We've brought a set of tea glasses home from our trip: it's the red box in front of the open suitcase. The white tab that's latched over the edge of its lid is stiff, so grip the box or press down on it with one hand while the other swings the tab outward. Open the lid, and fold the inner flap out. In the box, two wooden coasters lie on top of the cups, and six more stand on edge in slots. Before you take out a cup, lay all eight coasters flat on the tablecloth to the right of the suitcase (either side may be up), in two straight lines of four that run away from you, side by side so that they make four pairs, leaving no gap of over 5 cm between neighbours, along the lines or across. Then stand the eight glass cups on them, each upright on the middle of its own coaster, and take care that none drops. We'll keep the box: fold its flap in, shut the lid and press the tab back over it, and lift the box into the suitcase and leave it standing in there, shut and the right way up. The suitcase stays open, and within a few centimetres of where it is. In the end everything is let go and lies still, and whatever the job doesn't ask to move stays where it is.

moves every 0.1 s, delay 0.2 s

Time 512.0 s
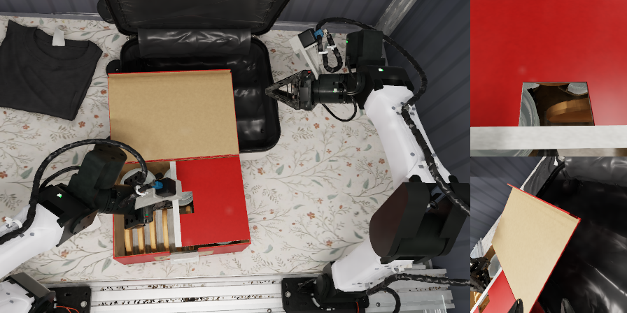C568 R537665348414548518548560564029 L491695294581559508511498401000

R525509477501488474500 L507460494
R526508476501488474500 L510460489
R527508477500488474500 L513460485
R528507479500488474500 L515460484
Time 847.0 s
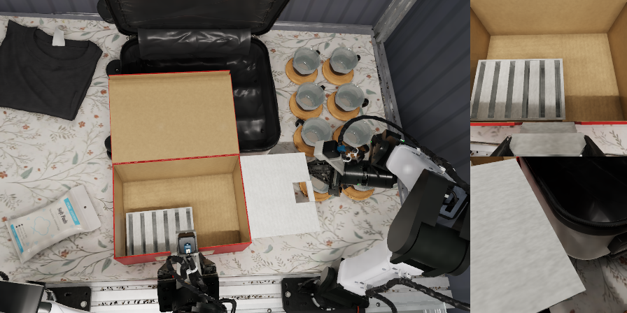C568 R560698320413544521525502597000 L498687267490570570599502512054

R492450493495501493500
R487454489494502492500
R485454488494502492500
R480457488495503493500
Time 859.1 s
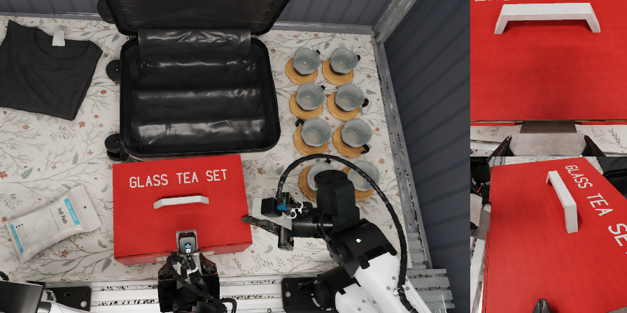C568 R525686285411545510511500599000 L498687267490571570599502512054

R503508503499502497500
R503507502499502497500
R503507501498502497500
R503507501498502497500
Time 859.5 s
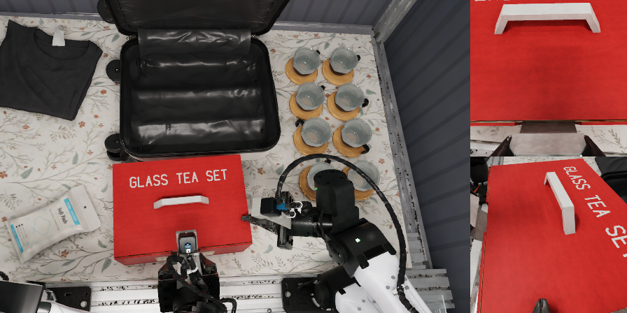C568 R524686286411544511511499599000 L498687267490571570599502512054

R503507501498502497500
R503507501498502497500
R503507501498502497500
R503507501498502497500
R503507501498502497500
R503507501498502497500
R503507501498502497500 L499499503493500499490
R503507501498502497500 L499498505486500498490
R503507501498502497500 L498498506479501498490
R503507500498502497500 L498498507475501498490
R503507499497501497500 L499499506474501497490
R503507498497501498500 L500500504473501497490
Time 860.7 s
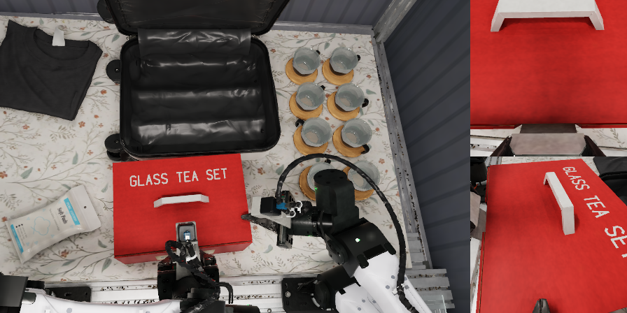C568 R524686287411544512512497599000 L498687268492579561599502511054

R502506497497501498500 L500500504473501497490
R503507496496501498500 L498501503473500498490
R502507496496500498500 L498502503473500498490
R502506495496500498500 L498502503472500498490
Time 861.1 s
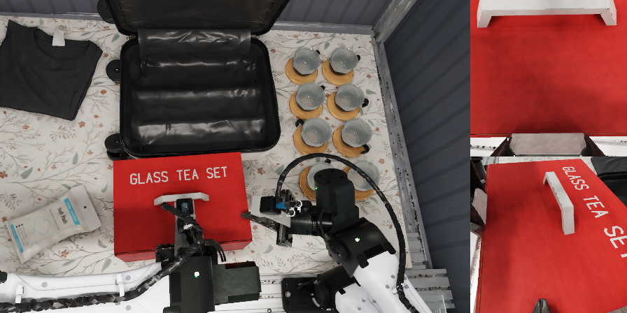C568 R524686287411545513513496599000 L498687271494592540599501511054

R502507495496500498500 L498503502472501498490
R503507494496500498500 L499504502472500498490
R502506494496500498500 L499503499479500499490
R502506494496500498500 L499502497486500500490
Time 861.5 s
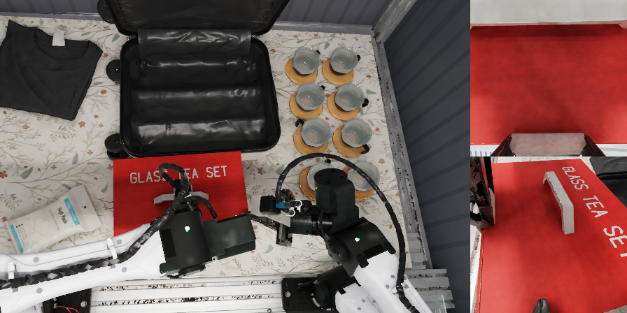C568 R524686288412545514513496599000 L497687274497599516599501510054

R505501494495500498500 L500502496492500500490
R507497495495500498500 L500502496493499500490
R508494494495500498500 L500502495493499500490
R507491494496499500500 L500502495493499500490
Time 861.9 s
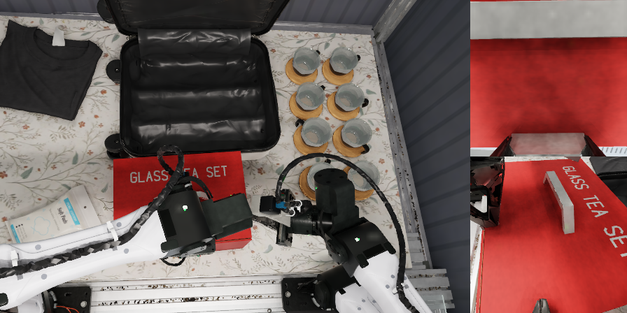C568 R525686288412545514513496599000 L497687275499600507599501510054

R505489494498498501500 L500502495494499500490
R503486495499497502500 L500502496495499501490
R502483496500497502500 L500502496496500501490
R502481497501497503500 L499502496
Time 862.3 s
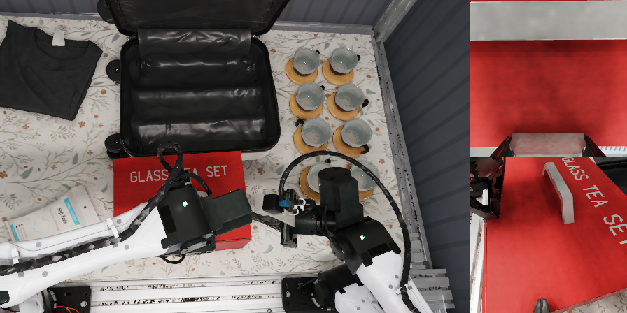C568 R527686287414549514515499599000 L497687275499600505599501510054

R499481498502497504500 L499502496
R496478500505496507500 L499502496
R492472503508495509500 L499502496
R491470504509495510500 L500502497
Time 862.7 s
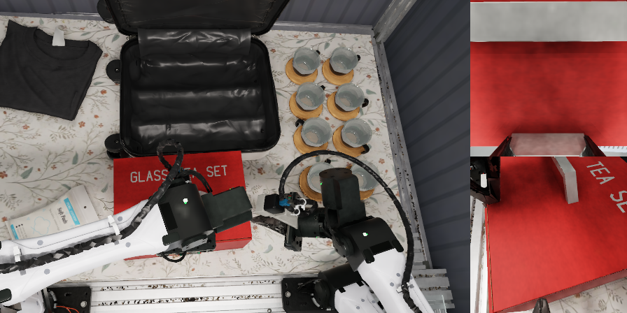C568 R530689285417555511517506598000 L497687275499600503599501511054

R491469505510495510500 L500502497
R491469506510496510500 L500502497
R491470505510496510500 L500502497
R491475503507496509500 L500502497
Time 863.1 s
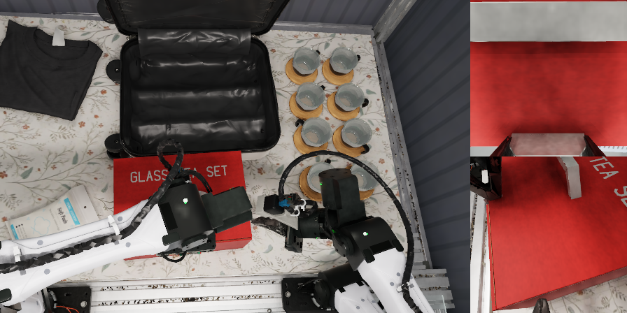C568 R530688285418556511517506598000 L497687275499600503599501511054

R493483500504496507500 L500502497
R495490499501497505500 L500502498
R497496498500498503500 L500502498
R499499498 L500502499
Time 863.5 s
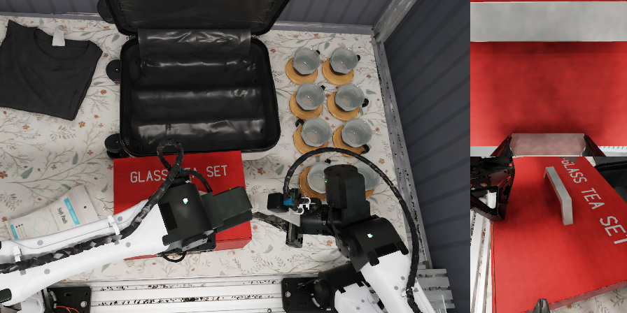C568 R529682287414549513514499599000 L497687275499600503599501511054

L499502498
R501502499 L499502499
R501502500 L499502499
R501502500 L499501499
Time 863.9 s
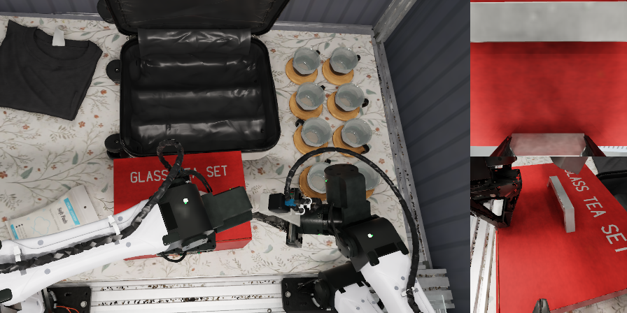C568 R528681286413547512513499599000 L497687275499600503599501511054

R501502500 L499501499
R500502500
R500502499
R500502499
R501502500
R501502500499500499540 L500501499500500500527
R501502500499500499540 L500501499500500500527
R500502499499500500531 L500501500500500500524
R500500500500500500506 L500500500500500500500
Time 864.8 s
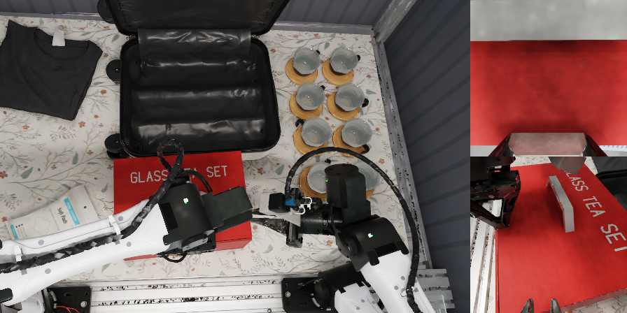C568 R528681286413547512513500599026 L497687274498600501599502511067

hold
hold
L498500505503500501500
L498500507504500501500
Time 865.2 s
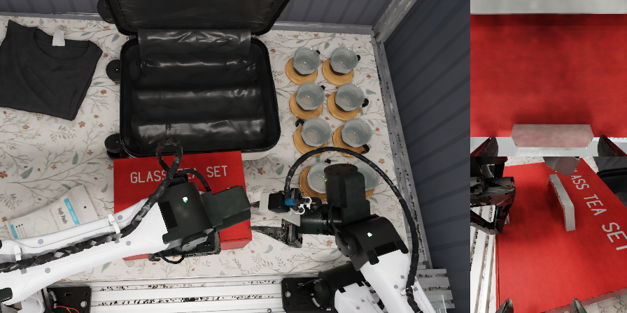C568 R528681286413548511513500599044 L497688272500600496599501511079

L498500507504500501500
R488496504500498500500 L498488507504500501500
R476493507500496500500 L497477505504499501500
R467489512500495501500 L497469506510503501500
R463485518502497502500 L496462507516507499500
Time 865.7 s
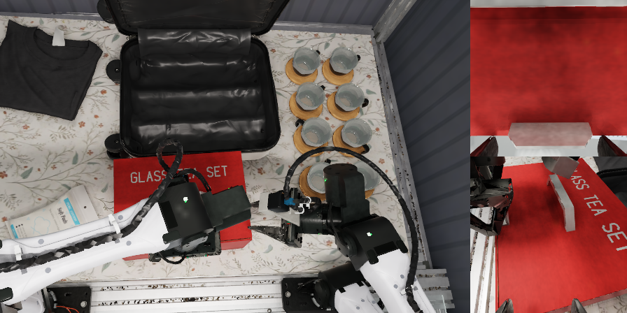C568 R527681286413548509511501599044 L497687271499600495599501511079

R463482522503498502500 L484465508519511499500
R462480522504498503500 L473467511519513497500
R461479523504497503500 L462470516516511496500
R461481521504496503500 L456476517513510496500
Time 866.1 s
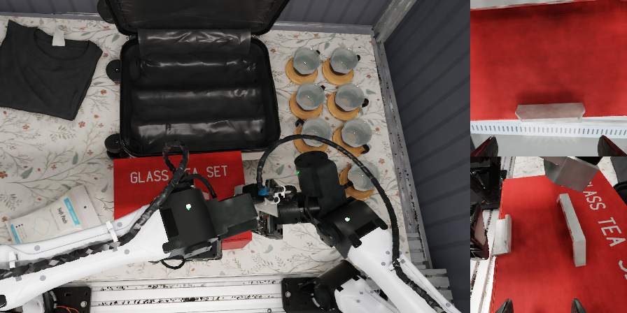C568 R516680288413549500503504600044 L496682271497600503600503503079

R461481520505493504500 L457482518510510497500
R461483519504490505500 L457486519509509498500
R473488513504493504500 L458487518509510498500
R484490505504495504500 L458487516509510497500
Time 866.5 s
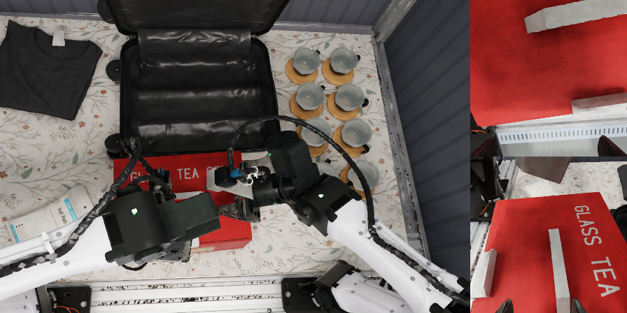C568 R504677294413548494496505600044 L483678273499600510600502493079

R493491498504496504500 L458486516509510497500
R495491498503497504500 L459486516509511497500
R495491498503497504500 L459488516509511497500
R495492499503498503500 L459489515508512498500
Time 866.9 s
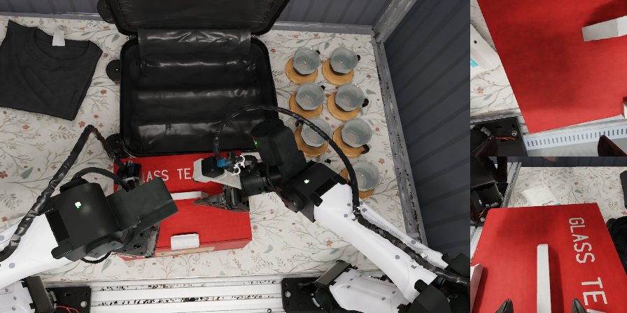C568 R500676296412548492493504600044 L469677276501599512599501485079

R497494500502499502500 L459489513508512498500
R498496500 L460489512507513498500
R500498501 L463490509507513498500
L469491508506513499500
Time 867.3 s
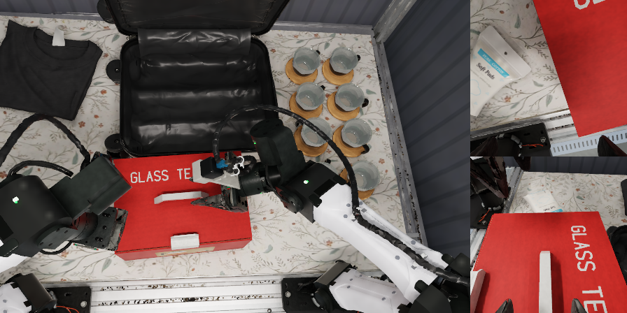C568 R498674296411545491490502600044 L456676280503599516598500478079

L475492506506512499500
L485492505505510499500
L488492504506508498500
L489491505506507498500
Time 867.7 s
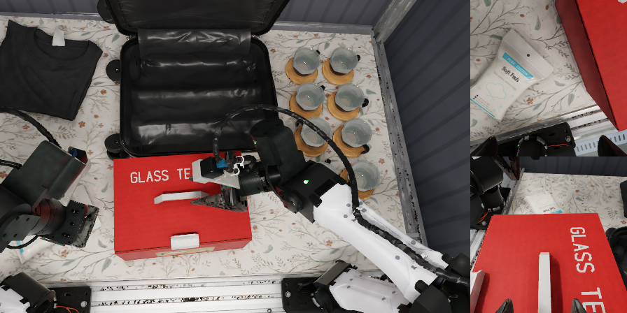C568 R498674296411545491490501600044 L445676282505599517596501471079

L488491505506505498500
L489491505506505498500
L491491505506505498500
L491492504507504498500
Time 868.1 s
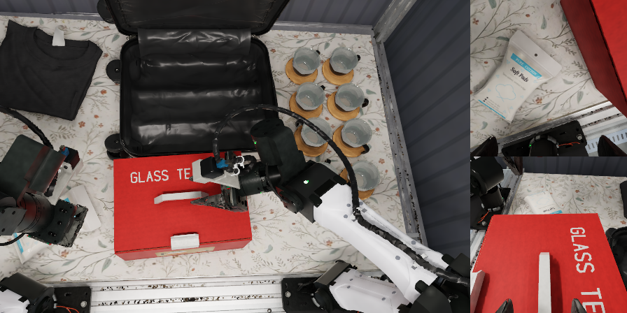C568 R498674296411545491490501600044 L441676282506598516594500466079

L491492504507503499500
L492491504507503499500
L495491505506502499500
L498491504506501498500
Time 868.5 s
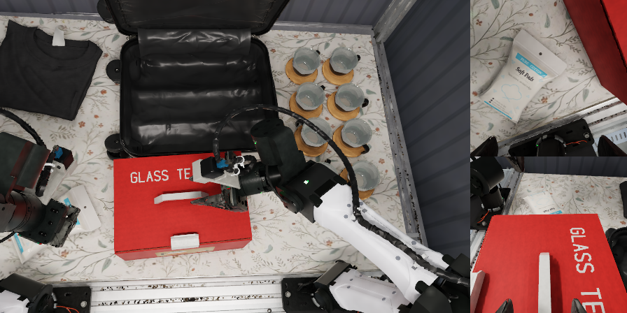C568 R498674296411545491490501600044 L438676283507598516593500463079

L499491504506501498500
L499491504506500498500
L499491504506499499500
L500492504506499499500
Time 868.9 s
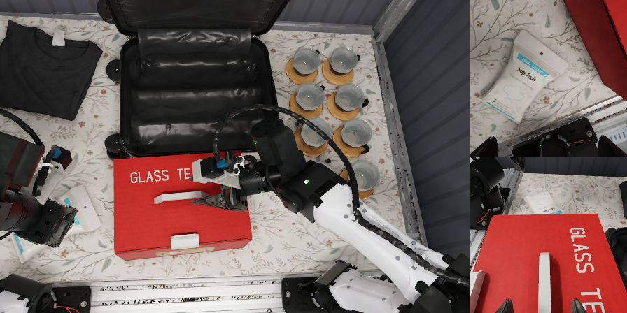C568 R498674296411545491490501600044 L437676283507598516592500461079

L500493504505499499500
L500494505504499499500
L500495505503499500500
L500496505
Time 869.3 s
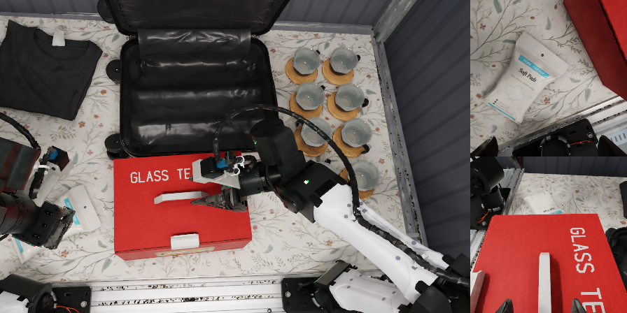C568 R498674296411545491490501600044 L437675282508598519592500461079

L500497504
L500499502
hold
hold
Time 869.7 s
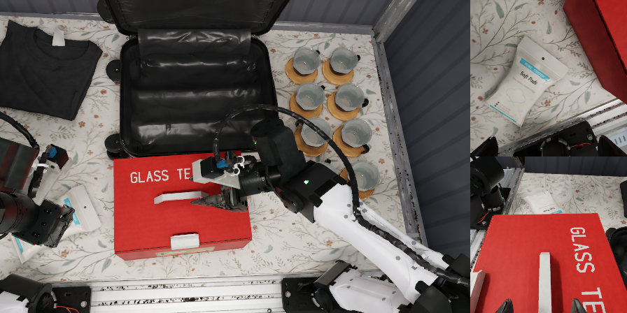C568 R498674296411545491490501600044 L437674283509597521592500461079

hold
R492505500500499503500
R485509500500498505500
R481513500499498507500
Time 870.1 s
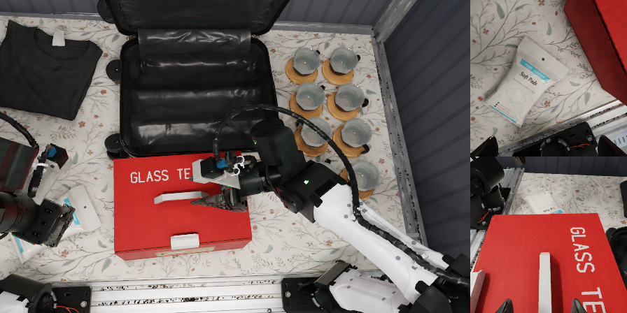C568 R498674296411545491490501600044 L437674284509597521592500461079

R483517497497498505500
R487518497497498503500
R490514498499499503500
R492515497
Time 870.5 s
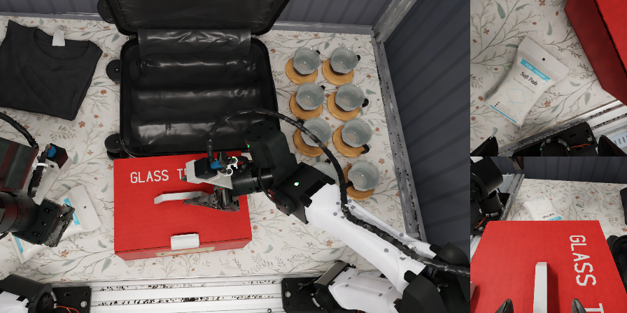C568 R494676296409541490489500599044 L437674284508597522592500462079

R493518496
R493518497
R494518497
R495518497
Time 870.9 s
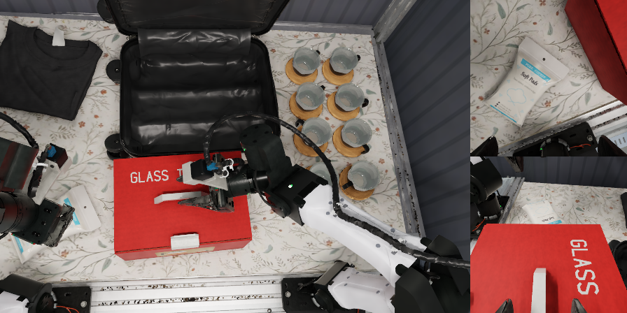C568 R492677296408538490489499599044 L437674284508597522592501462079

R496516497
R497514498
R499513498
R500514498
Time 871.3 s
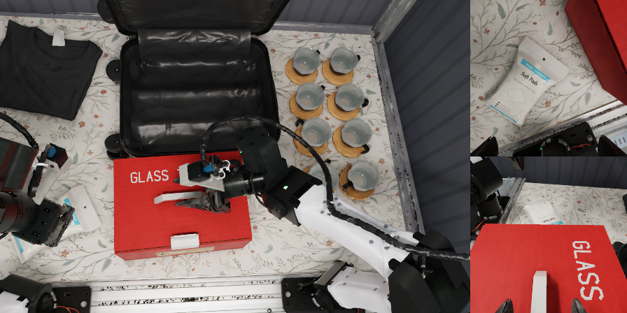C568 R490679296408537489488499599044 L437674284508597522592501462079

R500514498498500498500
R500514498498500498500
R500512498498500498500
R500507499
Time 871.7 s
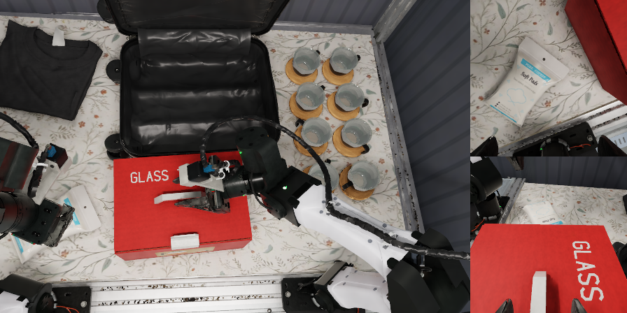C568 R490680296408537489488499599044 L437674284508597522592501462079

R499502500
hold
hold
hold
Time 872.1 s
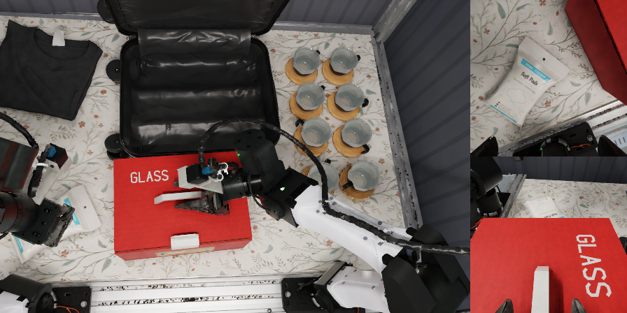C568 R490682295408538488488501599044 L437674284508597522592501462079

hold
R500500500500500500460
R500500500500500500460
R500500500500500500476
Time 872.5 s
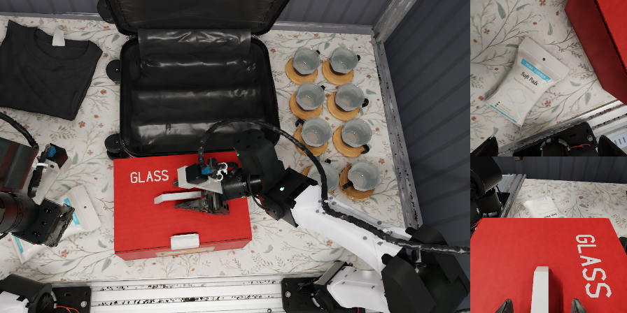C568 R490682296408539489488501599034 L437674284508597522592501462079

R501500500500500500489
R501500500500500500489
R501500500500500500489
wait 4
R501486497
R501472494
R501458494
R500446494
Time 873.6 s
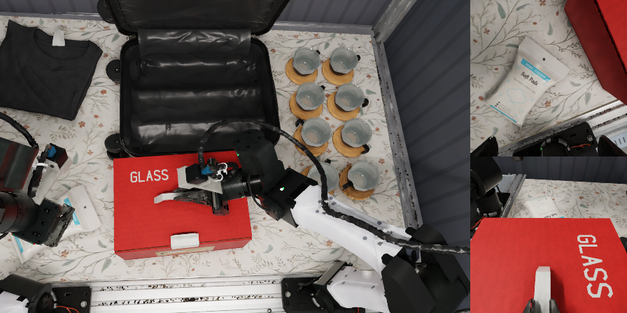C568 R490682295409539489488501599012 L437674284508597522592501462079

R497437496501500503490
R496431497503499505490
R497430496503499505490
R498431495503499505490
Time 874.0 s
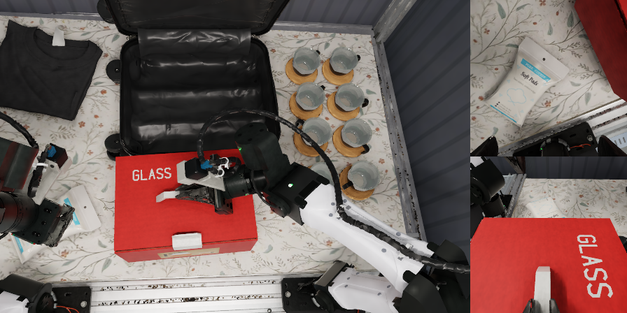C568 R491673295410543489490504599012 L437674284508597522592501462079

R499431494503499505490
R499431493503498505490
R501434500505498506490
R502437508507499506490
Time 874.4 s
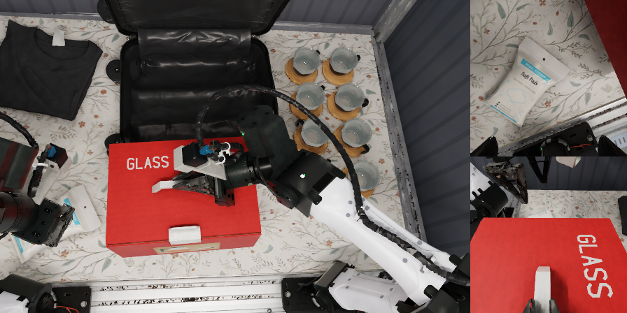C568 R491659295410543490491504600012 L437674284508597522592501462079

R503452521510499506490
R504465532512499506490
R506476539514499506490
R506477539515498507490
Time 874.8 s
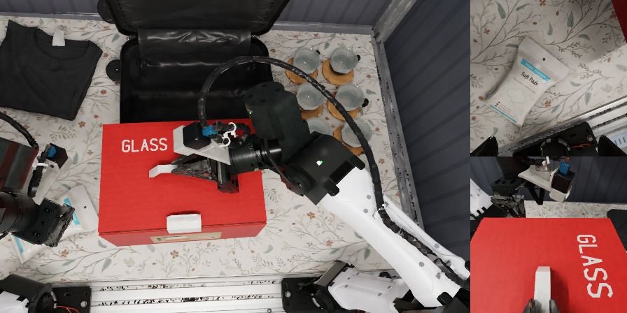C568 R491646299410543493493500600012 L437674284508597522592501462079

R505472537516496508490
R504468536516495509490
R504467535514494510490
R505470535513494510490
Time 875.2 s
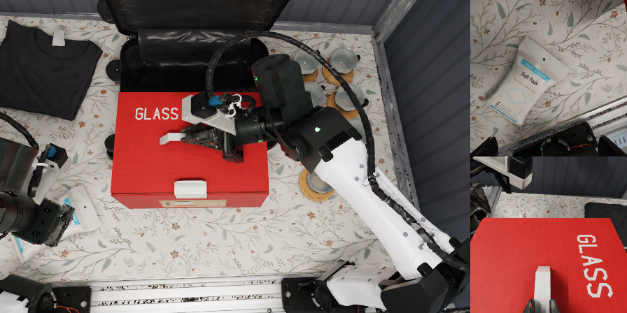C568 R494648315411545501497493600012 L437674284508597522592501462079

R505473534511494509490
R505474534511494509490
R505473531511494508490
R504472526511493509490
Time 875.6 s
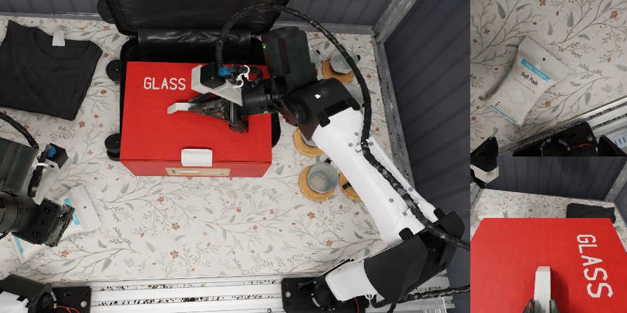C568 R496648329410544504499488599012 L437674284508597522592501462079

R503471519510493508490
R500471508509493508490
R499471505508493508490
R499471504507494508490
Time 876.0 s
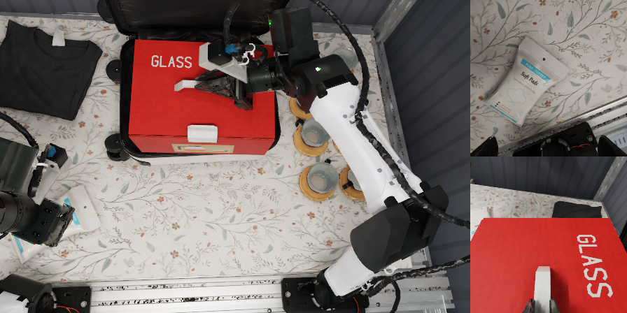C568 R498649340410543506499484599012 L437674284508597522592501462079

R499471506507494508490
R501472506508495508490
R501473505507495508490
R500473503507495508490
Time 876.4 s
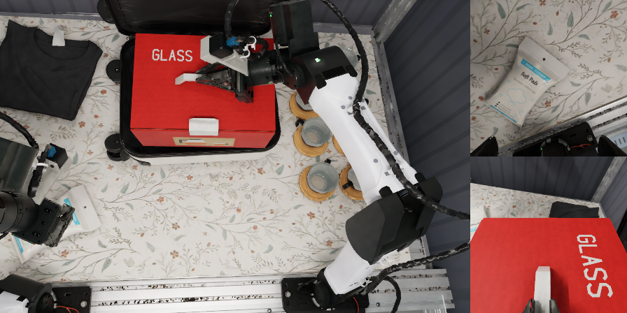C568 R499649344410543506498483599012 L437674284508597522592501462079

R499471504507494508490
R499471503508494508490
R498471501508494508490
R498472497507495508490
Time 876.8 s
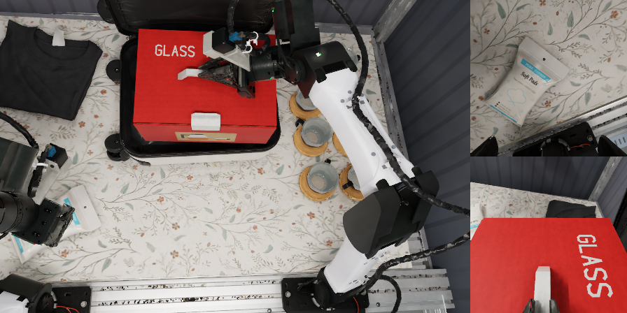C568 R499649347410543506499482598012 L437674284508597522592501462079

R498471495506495508490
R497471495506495508490
R497471495507495508490
R497471495507495508490
R498473496506495507490
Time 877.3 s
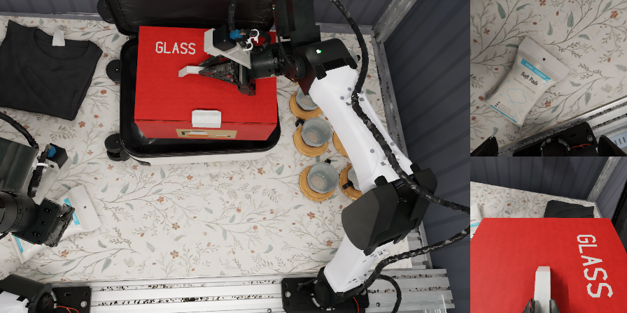C568 R500649348410542506498482598012 L437674284508597522592501462079

R498476497506496506490
R499483497505497504490
R500494497502498502490
R501499498
